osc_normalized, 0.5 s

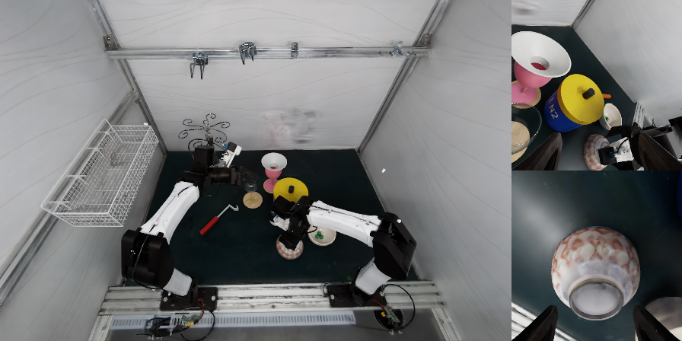R 186 -86 75, 0 -1 -100, 77 -63 0, 72. L 354 80 281, 25 -91 -32, -64 -41 65, 72. Camera -131 64 888, 64 -1 -77, -2 -100 0

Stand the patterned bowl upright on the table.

[0.008, 0.003, 0.014, 0.029, -0.039, 0.001, -0.36, 0.000, 0.000, 0.000, 0.000, 0.000, 0.000, -0.56]
